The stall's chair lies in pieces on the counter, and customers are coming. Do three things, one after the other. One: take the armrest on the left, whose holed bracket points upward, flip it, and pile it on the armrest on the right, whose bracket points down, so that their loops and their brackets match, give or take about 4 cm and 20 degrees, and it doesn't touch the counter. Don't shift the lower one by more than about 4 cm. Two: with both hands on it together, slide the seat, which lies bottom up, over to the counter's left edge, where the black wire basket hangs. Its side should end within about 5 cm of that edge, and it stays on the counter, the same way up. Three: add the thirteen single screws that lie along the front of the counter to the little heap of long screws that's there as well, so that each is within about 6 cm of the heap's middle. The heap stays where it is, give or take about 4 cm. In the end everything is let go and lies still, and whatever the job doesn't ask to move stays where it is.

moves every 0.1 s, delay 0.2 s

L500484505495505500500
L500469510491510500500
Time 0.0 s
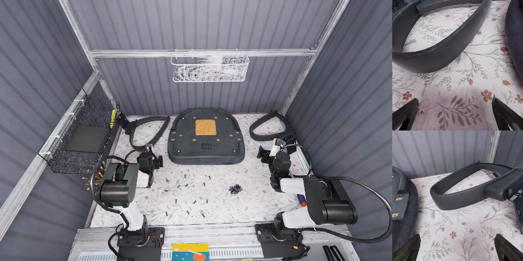C550 R603696378518531593597508479091 L435714378490553584600506507090

L500455519488515499500
L502451524487518499500
L506471520482520500460
L509490515477521500460
L511503517476521499478
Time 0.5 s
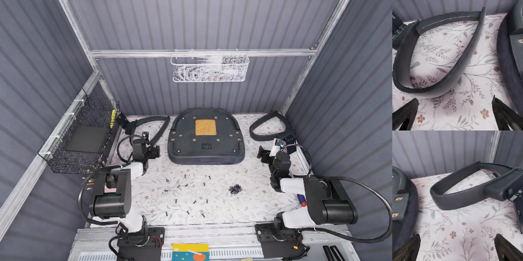C550 R603696378518531593597508479091 L433698388499558581600506497081

L510510521476521499500
L510515522478520499500
L509515520481518499500
L509513516484516498500
L507512511487513498500
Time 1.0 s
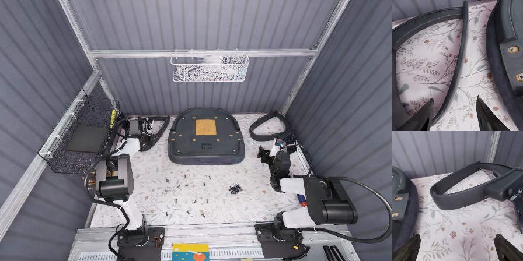C550 R603696378518531593597508479091 L435696402515575564596503474050

L506510508490510498500
L504508506492508498500
L503506506493507499500
L503504506495506499500
L502503505496505498500
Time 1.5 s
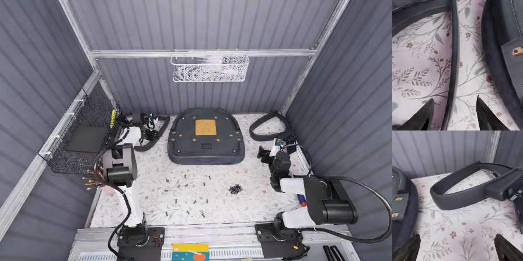C550 R603696378518531593597508479091 L437701410523583551593498462050

L503503505496505498500
L503502506496505498500
L503502506497505498500
L502501502497504498500
L502500499498503498500
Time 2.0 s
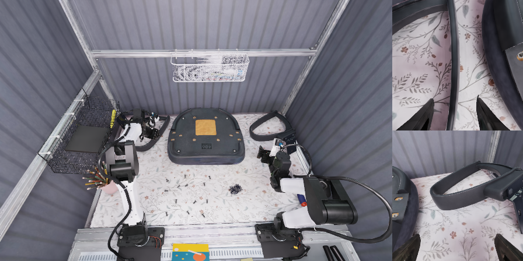C550 R603696378518531593597508479091 L437702413525585547591497458050

L502499499499502498500
L502498500
L501498500
L501498500
L501498500
L501498500
L501498500
L501498500
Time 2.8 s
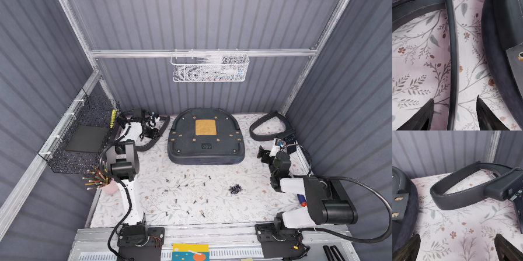C550 R603696378518531593597508479091 L438703414525586545590496457050

L500498501
hold
hold
hold
hold
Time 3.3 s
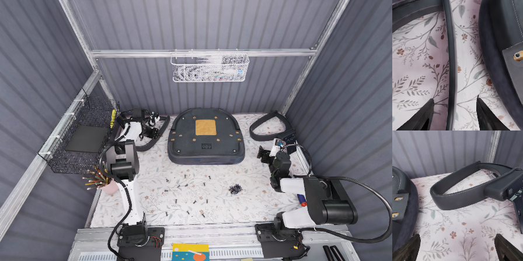C550 R603696378518531593597508479091 L438702414527585545590494456050

L501507504
L503513508
L504518511499500500500
L506520514
L507517516
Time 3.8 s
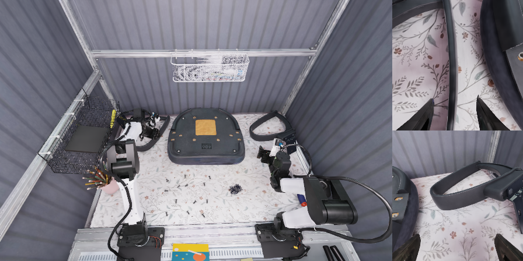C550 R603696378518531593597508479091 L438705414527586543590493456050

L507515516
L508514517
L509515518502500500500
L510512516
L509509514
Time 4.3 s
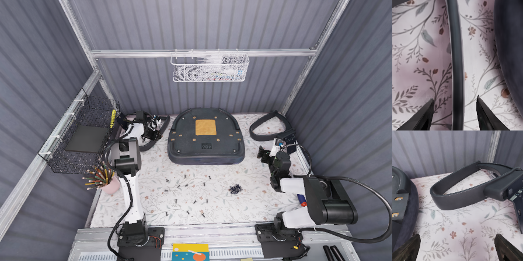C550 R603696378518531593597508479091 L438714418528587541589492456050

L508505510
L507502510503499501500
L507502508502499501460
L506502506502499501460
L506501505502499501469
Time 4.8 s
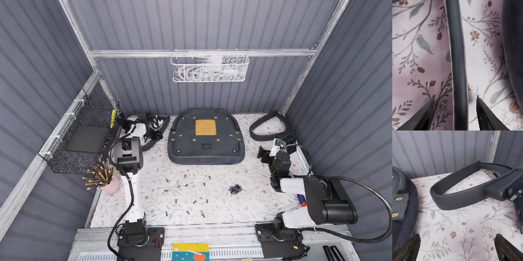C550 R603696378518531593597508479091 L439718421528587541589492456041

L504501504502498501485
L504501504502498501485
L504501504502498501485
L504484502
L505468500
L505452498
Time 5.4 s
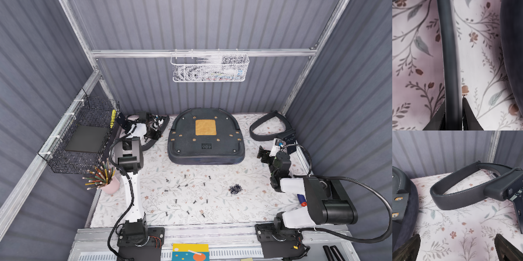C550 R603696378518531593597508479091 L440718421528586541589492455016

L505436496
L504422496503499501490
L503426500506500501490
L502415504510500502490
L500422510514501504490
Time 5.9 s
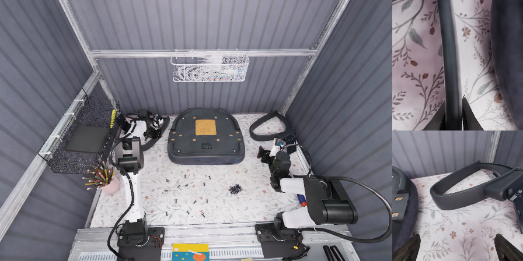C550 R603696378518531593597508479091 L441714417529590533590486459016

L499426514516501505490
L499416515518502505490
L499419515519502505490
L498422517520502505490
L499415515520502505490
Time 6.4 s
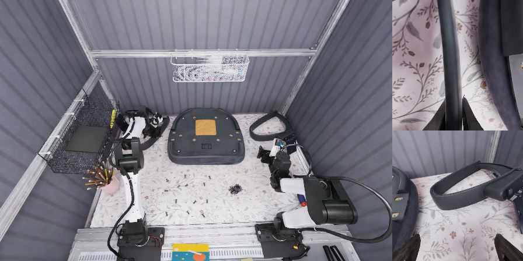C550 R603696378518531593597508479091 L442708415531591527590481461016

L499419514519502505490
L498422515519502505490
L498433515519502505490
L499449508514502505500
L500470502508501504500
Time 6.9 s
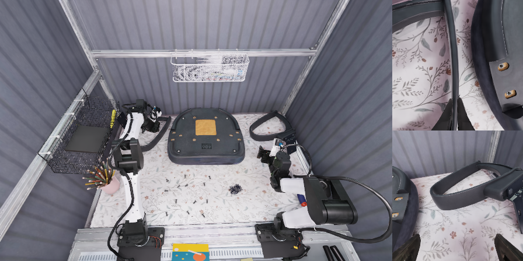C550 R603696378518532593597508479091 L442695417530589534590486459002

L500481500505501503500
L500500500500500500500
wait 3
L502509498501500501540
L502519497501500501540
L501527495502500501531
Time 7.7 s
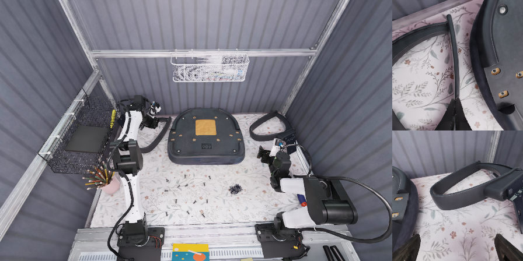C550 R603696378518532593597508479091 L441689419529587540590489458007

L501519496505500502506
L501508501509500503500
L501500504512500503500
L502498508512500503500
L502501509511500503500
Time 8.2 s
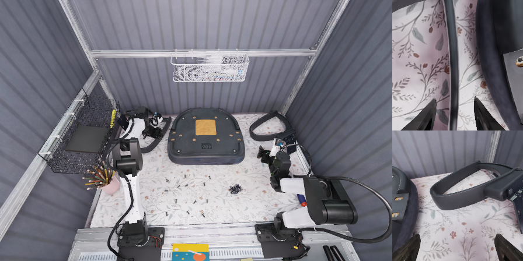C550 R603696378518532593597508479091 L442708414530589534590486459044

L503502512510500503500
L504504513508500503500
L505505514506499503500
L505511514504499502500
L504516511
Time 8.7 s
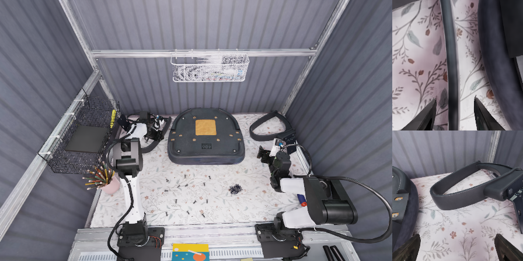C550 R603696378518532593597508479091 L443712416529587541590491456044

L502519509
L501514506
L500508505500498502500
L500511500498498502500
L499514496496499503500
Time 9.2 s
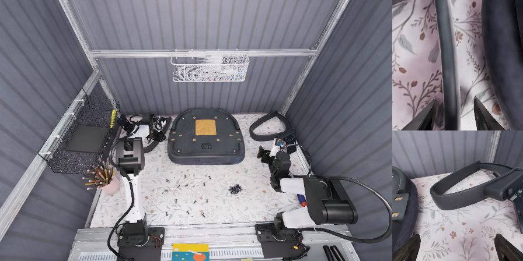C550 R603696378518532593597508479091 L445717419529586542590491456044

L499519492494499503500
L498524488492498503500
L498523488492498503460
L499523488492498502460
L500523487492499501477
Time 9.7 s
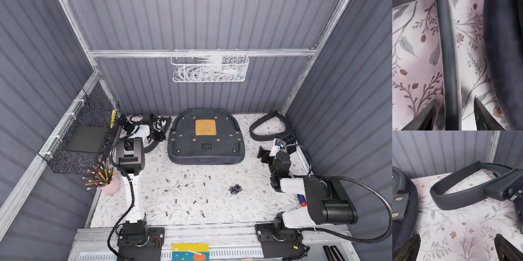C550 R603696378518532593597508479091 L444718419528586542590493457034

L502521486492500502485
L501520486492499502485
L500520486492499502485
L501508494496500501490
L502496503501500501490
L502496503
L502497502
L502497502
L502497502
L502497502
L502497502
L502497502
L502497502
L501497502
L501497502
